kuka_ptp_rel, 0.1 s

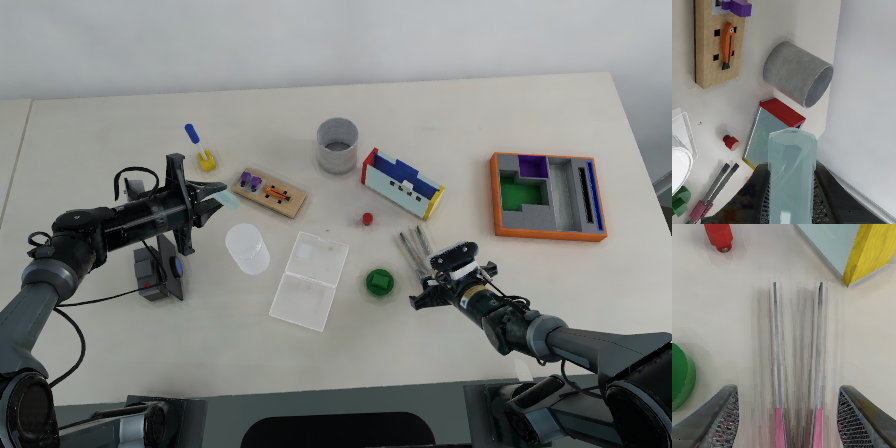R joints 24 85 -10 3 -22 1, 247 -197 54, 63 26 -73, 36 -93 -3, 54. L joints 11 88 -45 -78 46 -4, 353 181 197, 54 -65 -54, 63 -12 77, 22. Camera 10 -5 860, 39 -1 -92, -5 -100 -1

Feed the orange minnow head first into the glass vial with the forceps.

R: PTP_REL {A1 0.15, A2 0.07, A3 0.23, A4 0.70, A5 -0.28, A6 -0.63}
R: GRIP(54.9)
L: GRIP(0.0)
